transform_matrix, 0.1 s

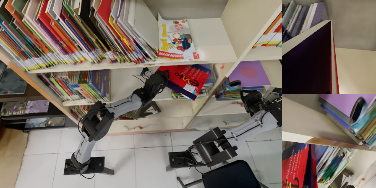R 232 -515 271, 82 -1 -57, -50 -50 -71, 43. L 433 -197 205, 79 -59 -19, 15 -12 98, 3. Camera -90 -32 962, 46 -1 -89, -6 -100 -2
right matrix: 0.280 -0.501 0.819 0.232 -0.868 -0.496 -0.007 -0.515 0.410 -0.709 -0.573 0.271; gripper: 0.043
left matrix: 0.600 0.147 0.787 0.433 0.800 -0.119 -0.588 -0.197 0.007 0.982 -0.189 0.205; gripper: 0.003

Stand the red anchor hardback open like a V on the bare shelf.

right matrix: 0.280 -0.499 0.820 0.232 -0.867 -0.498 -0.007 -0.515 0.411 -0.710 -0.572 0.271; gripper: 0.042
left matrix: 0.694 0.027 0.720 0.409 0.719 -0.094 -0.689 -0.187 0.049 0.995 -0.084 0.225; gripper: 0.000
